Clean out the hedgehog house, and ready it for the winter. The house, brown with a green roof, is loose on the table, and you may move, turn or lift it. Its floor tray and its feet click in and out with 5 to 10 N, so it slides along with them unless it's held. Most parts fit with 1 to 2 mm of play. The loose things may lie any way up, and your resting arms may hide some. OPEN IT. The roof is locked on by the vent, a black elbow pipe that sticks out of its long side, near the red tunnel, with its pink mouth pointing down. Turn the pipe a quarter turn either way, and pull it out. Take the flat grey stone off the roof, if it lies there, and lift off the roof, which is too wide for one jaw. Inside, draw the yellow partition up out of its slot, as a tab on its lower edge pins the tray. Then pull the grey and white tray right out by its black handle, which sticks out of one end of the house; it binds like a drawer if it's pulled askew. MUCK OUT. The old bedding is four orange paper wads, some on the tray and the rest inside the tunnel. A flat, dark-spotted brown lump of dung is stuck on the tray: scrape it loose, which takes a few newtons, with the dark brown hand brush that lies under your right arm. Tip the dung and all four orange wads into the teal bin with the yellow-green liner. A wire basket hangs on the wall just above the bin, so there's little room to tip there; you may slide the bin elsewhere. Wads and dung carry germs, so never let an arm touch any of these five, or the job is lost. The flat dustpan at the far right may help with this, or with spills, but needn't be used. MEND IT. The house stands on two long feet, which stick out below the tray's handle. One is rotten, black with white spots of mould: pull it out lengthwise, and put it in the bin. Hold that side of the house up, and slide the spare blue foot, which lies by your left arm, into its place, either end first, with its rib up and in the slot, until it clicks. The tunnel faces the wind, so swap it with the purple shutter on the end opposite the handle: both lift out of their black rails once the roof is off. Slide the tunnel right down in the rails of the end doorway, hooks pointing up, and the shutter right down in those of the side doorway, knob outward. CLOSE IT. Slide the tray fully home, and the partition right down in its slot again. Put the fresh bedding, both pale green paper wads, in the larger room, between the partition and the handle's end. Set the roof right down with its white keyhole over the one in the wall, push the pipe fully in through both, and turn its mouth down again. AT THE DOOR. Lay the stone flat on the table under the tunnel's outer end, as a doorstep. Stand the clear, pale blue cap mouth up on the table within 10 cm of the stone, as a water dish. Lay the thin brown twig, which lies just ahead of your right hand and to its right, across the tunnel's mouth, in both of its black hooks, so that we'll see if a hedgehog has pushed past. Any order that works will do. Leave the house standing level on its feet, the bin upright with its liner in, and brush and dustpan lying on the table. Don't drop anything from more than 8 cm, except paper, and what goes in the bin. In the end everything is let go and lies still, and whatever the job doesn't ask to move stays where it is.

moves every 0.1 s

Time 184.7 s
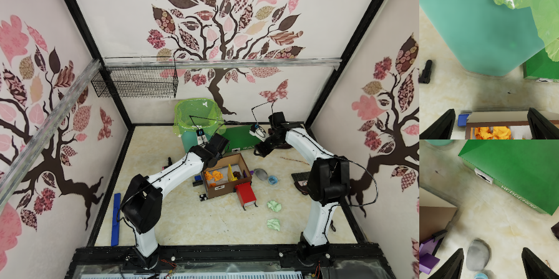C549 R562692393468590528571503571068 L495681383488572569596491526086

R510502470502486503500 L530509484490502501500
R509499474503486503500 L527511480490501501500
R508501473503485503500 L526512476489501501500
R511504467502484503500 L534510474488502500500
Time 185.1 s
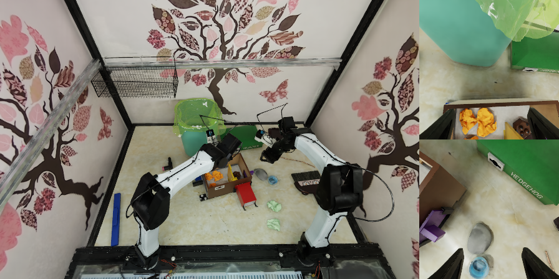C549 R567691384464589527562501579068 L506679379492575566597490523086

R509504473501487503500 L528510477489502501500
R506503479501489503500 L525512473489501501500
R502503483500490503500 L523514470488500502500
R502505481499491503500 L528514466488500502500
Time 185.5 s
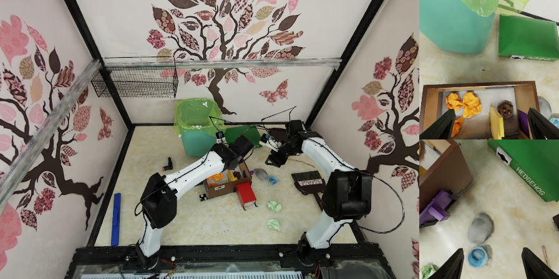C549 R571690380461588528555497584068 L516678373496578562597488521086

R501505483498493503500 L523513470489500502500
R499506485497495503500 L519515468489499503500
R496507488496496503500 L517517466488498504500
R495508488495497503500 L522518462488498504500
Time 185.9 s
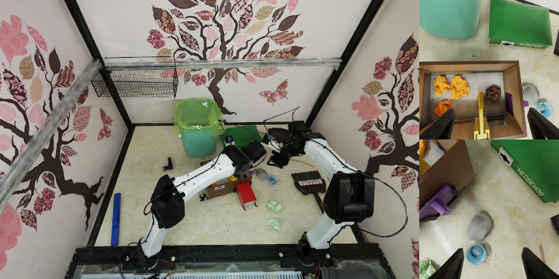C549 R572689379460587529552495585068 L526678365498581558597487521086

R496509488495498503500 L517518466489499505500
R496509488495498503500 L513520463488498505500
R497507490496499502500 L510521462488497506500
R498503494497499502500 L514522459488497506500
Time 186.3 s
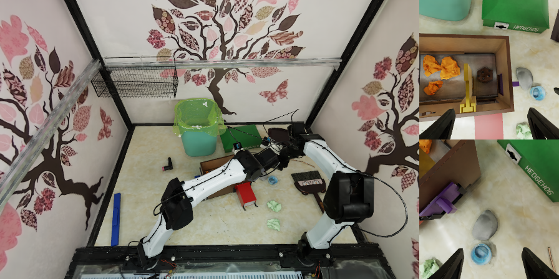C549 R571691377459587525551499586068 L533680357499584554597487522086

R499501497 L510521464490498507500
L506524465490497508500
L500524469490496508500
L500523472491496508500
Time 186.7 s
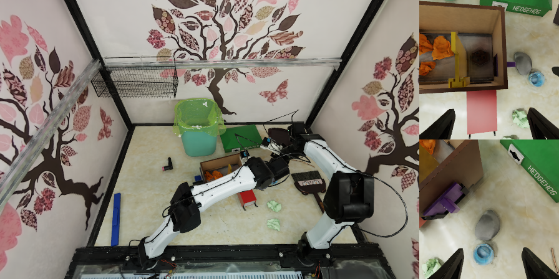C549 R570691376457587524550501587068 L540683348498587549597489524086

L499522473492497508500
L498520475492498507500
L496518479493498507500
L494518484494498507500
